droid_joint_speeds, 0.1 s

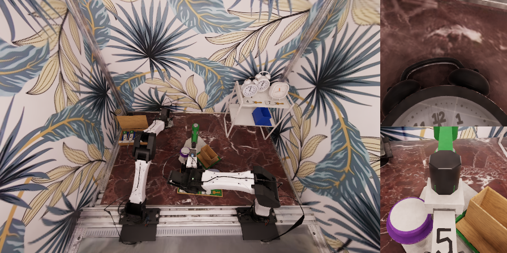R joints 76 107 80 -45 64 71, 241 33 173, 90 -9 -43, -10 -100 0, 20. L joints -10 143 114 -23 -14 -19, 618 240 19, 62 14 -78, 22 -97 1, 86. Camera -94 68 887, 62 -3 -79, -1 -100 3

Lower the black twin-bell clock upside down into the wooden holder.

[0.00, 0.00, 0.00, 0.00, 0.00, 0.00, 0.94, 0.01, -0.41, -0.39, 0.01, 0.10, 0.21, 0.25]
